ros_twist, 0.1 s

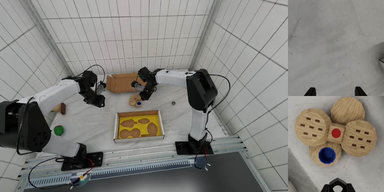R 336 -53 81, 19 26 -95, 83 -55 1, 20. L 288 228 113, 23 -11 -97, -43 -90 0, 44. Camera -164 -1 675, 66 -7 -75, -11 -99 0

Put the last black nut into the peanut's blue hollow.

right_twist: {linear: {x: -0.002, y: 0.012, z: -0.032}, angular: {x: 0.01, y: 0.03, z: 0.06}}
right_gripper: {position: 0.013}
left_twist: {linear: {x: 0.000, y: 0.000, z: 0.000}, angular: {x: 0.01, y: -0.02, z: -0.03}}
left_gripper: {position: 0.045}
